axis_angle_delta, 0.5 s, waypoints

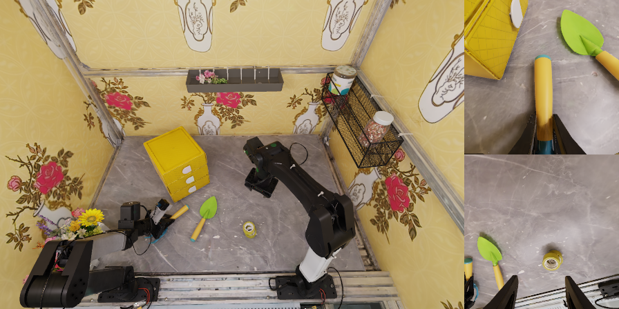R 290 -155 167, 7 7 -100, -50 -86 -9, 50. L 252 205 21, 52 -58 -63, -74 -68 2, 18. Camera -131 -62 885, 65 0 -76, -1 -100 -2

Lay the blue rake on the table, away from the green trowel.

right position: 0.7 -0.1 0.3; rotation: 0.00 -0.93 0.36 2.6
left position: 0.4 -1.1 -0.4; rotation: -0.31 -0.74 -0.59 4.4; gripper: 0.3
